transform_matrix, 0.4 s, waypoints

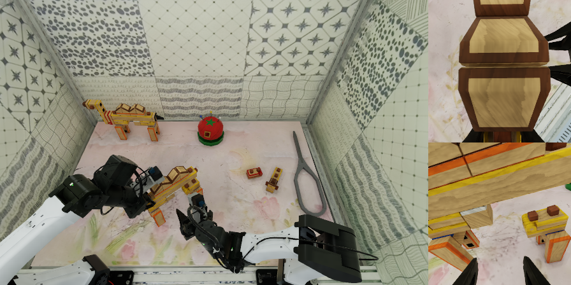R 193 31 145, 75 61 -25, 55 -79 -27, 50. L 196 138 209, 30 -38 -88, -78 -63 1, 31. Camera -107 -68 869, 63 0 -77, -1 -100 0
right matrix: 0.362 0.553 0.751 0.193 -0.060 -0.790 0.610 0.031 0.930 -0.266 -0.253 0.145; gripper: 0.050
left matrix: 0.556 -0.776 0.298 0.196 -0.676 -0.630 -0.381 0.138 0.484 0.010 -0.875 0.209; gripper: 0.031

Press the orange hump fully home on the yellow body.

right matrix: 0.354 0.548 0.758 0.192 -0.087 -0.787 0.610 0.029 0.931 -0.282 -0.231 0.153; gripper: 0.049
left matrix: 0.536 -0.762 0.363 0.211 -0.659 -0.647 -0.383 0.134 0.527 -0.034 -0.849 0.208; gripper: 0.000
